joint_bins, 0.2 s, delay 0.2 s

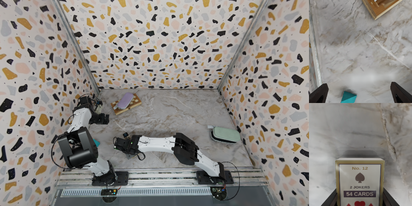R joints 77 138 114 -54 13 43, 156 185 25, 27 13 -95, 54 -84 3, 57. L joints 22 90 67 -49 8 23, 324 410 120, 34 -2 -94, -4 -100 1, 94. Camera -145 62 870, 64 -2 -77, -1 -100 1

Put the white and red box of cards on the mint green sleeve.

124 111 105 132 131 140 42 128 128 128 128 128 128 255
